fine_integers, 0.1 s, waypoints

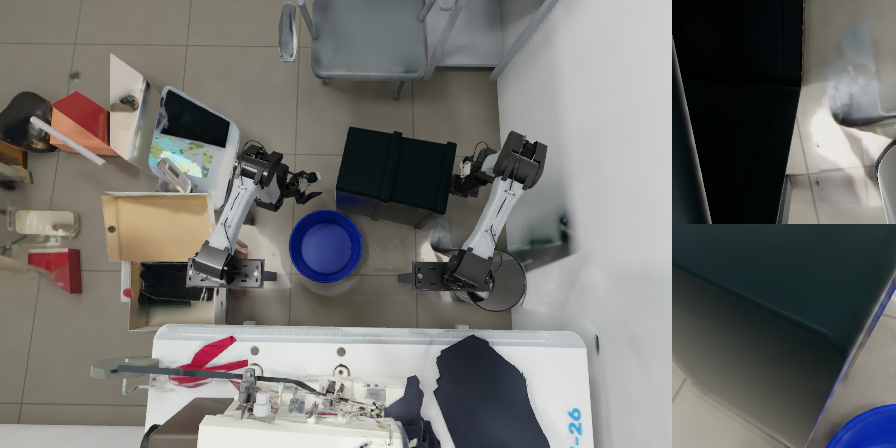R -337 -84 412, -28 80 -54, 94 33 1, 62. L -322 436 412, 2 -14 -99, 21 97 -13, 0. Camera 18 -6 1705, -16 0 -99, -2 100 0
-33727,-8431,41193,-12794,-18211,-7142,6183,-32156,43614,41181,3227,30841,-2135,0

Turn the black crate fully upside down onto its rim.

-34070,-9996,41054,-12644,-18616,-6873,6240,-33239,42782,41284,3012,31200,-2251,0
